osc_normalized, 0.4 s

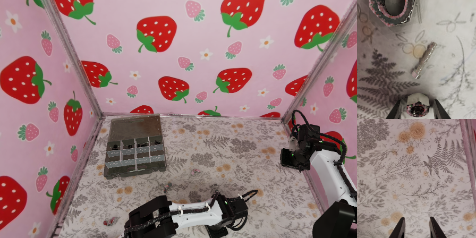R 357 -394 161, 31 -8 -95, -25 -97 0, 31. L 132 -75 14, -1 1 -100, -93 -37 0, 40. Camera -55 53 890, 67 2 -75, 3 -100 0

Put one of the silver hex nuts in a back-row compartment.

[0.000, 0.000, 0.000, 0.000, 0.000, 0.000, 0.34, 0.006, -0.005, 0.002, 0.000, 0.000, 0.000, 0.14]
